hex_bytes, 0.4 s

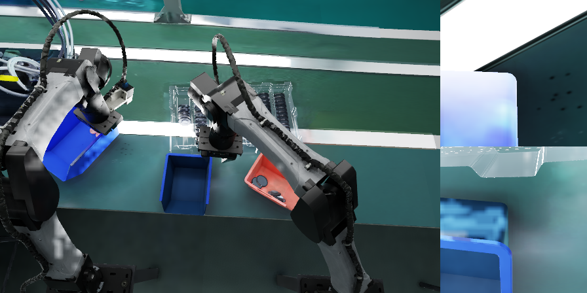R -12 694 250, -16 97 -16, 99 16 -5, 38. L -306 716 339, -9 100 -2, 83 6 -56, 3. Camera 803, 0 93 38, 100 0 0

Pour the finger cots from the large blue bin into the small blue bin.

964C7C3978ABA077C094684A7A969C8468627F5FFF
